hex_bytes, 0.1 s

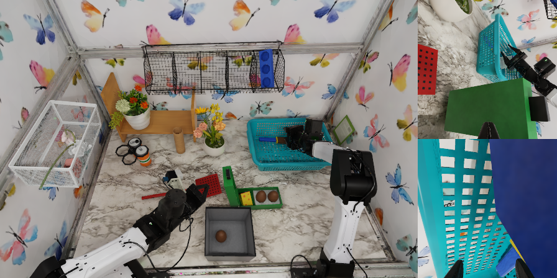R 351 809 723, -25 55 80, 18 84 -52, 45. L -19 708 387, 57 32 76, 46 -89 3, 0. Camera 886, -1 76 65, 100 1 0

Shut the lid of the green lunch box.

80080080080080080084C7C285888A800800800FFF
